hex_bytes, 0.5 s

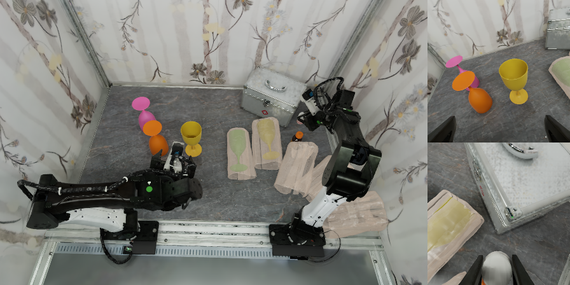R 378 786 619, -36 69 62, 80 -10 58, 29. L -115 703 381, 4 34 94, 97 22 -12, 94. Camera 951, 1 85 53, 100 -1 0

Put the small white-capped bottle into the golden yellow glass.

9E954783C853794789D33800800800800800800010
